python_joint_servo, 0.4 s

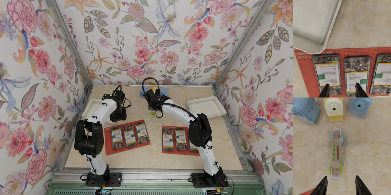R joints 41 129 114 -50 25 42, 447 -5 120, 57 -6 -82, -11 -99 -1, 37. L joints -11 103 81 -65 -1 -24, 336 244 105, 6 1 -100, 23 -97 0, 38. Camera -113 67 913, 63 -1 -78, 0 -100 1
right.servo_j([0.723, 2.248, 1.990, -0.876, 0.437, 0.737])
right.gripper.move(0.037)
left.servo_j([-0.191, 1.799, 1.420, -1.142, -0.023, -0.418])
left.gripper.move(0.038)

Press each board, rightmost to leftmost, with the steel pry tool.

right.servo_j([0.739, 2.330, 2.093, -0.900, 0.491, 0.761])
right.gripper.move(0.038)
